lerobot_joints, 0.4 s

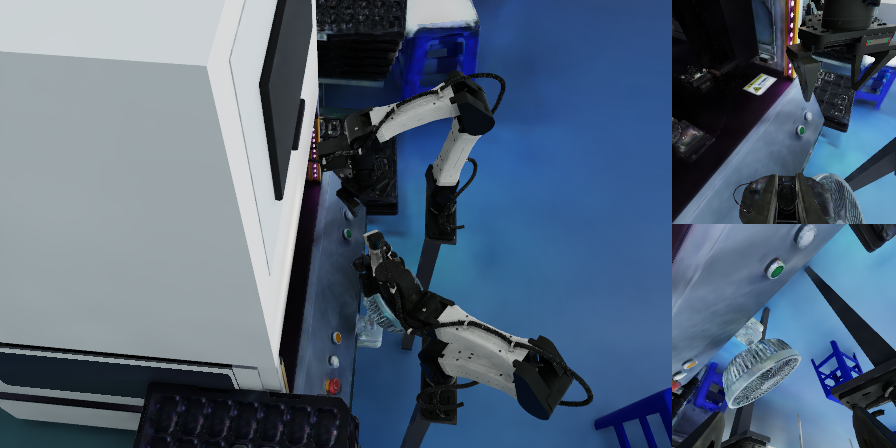R joints 13 81 60 -74 -9 56, 194 -157 119, -13 13 -98, -68 -73 -1, 89. L joints -34 38 17 -4 25 10, 183 21 164, 45 -81 -39, -87 -49 1, 14. Camera 186 736 1431, 5 -53 -85, -100 -10 0
{"right_j1.pos": 13.3, "right_j2.pos": 81.3, "right_j3.pos": 59.9, "right_j4.pos": -74.4, "right_j5.pos": -9.0, "right_j6.pos": 55.9, "right_grip.pos": 95, "left_j1.pos": -34.1, "left_j2.pos": 38.1, "left_j3.pos": 17.2, "left_j4.pos": -4.4, "left_j5.pos": 24.7, "left_j6.pos": 10.1, "left_grip.pos": 14}

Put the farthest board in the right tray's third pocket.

{"right_j1.pos": 34.7, "right_j2.pos": 86.0, "right_j3.pos": 69.2, "right_j4.pos": -72.2, "right_j5.pos": -13.8, "right_j6.pos": 97.6, "right_grip.pos": 100, "left_j1.pos": -47.9, "left_j2.pos": 46.1, "left_j3.pos": 14.2, "left_j4.pos": 11.8, "left_j5.pos": 13.6, "left_j6.pos": 4.9, "left_grip.pos": 0}
